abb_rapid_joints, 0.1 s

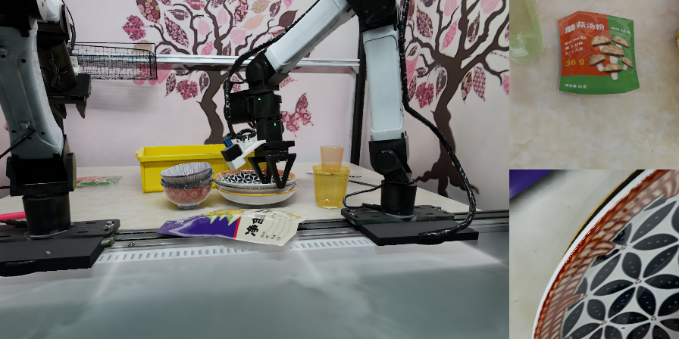R joints 52 98 62 -61 -4 -58, 152 -97 58, -14 -7 -99, 93 32 -15, 58. L joints 13 56 50 -39 5 5, 286 360 210, 70 9 -71, 12 -99 0, 34. Camera -530 57 216, 97 -16 -18, -16 -99 0
T_ROB_R: MoveAbsJ [52.0,98.2,62.0,-61.4,-3.9,-58.1], vmax, fine, tool0;
T_ROB_R: g_MoveTo 57.5;
T_ROB_L: MoveAbsJ [12.6,56.3,49.9,-39.4,4.6,4.6], vmax, fine, tool0;
T_ROB_L: g_MoveTo 34.2;

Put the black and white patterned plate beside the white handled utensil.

T_ROB_R: MoveAbsJ [51.5,99.4,60.1,-60.6,-5.4,-59.4], vmax, fine, tool0;
T_ROB_R: g_MoveTo 58.2;
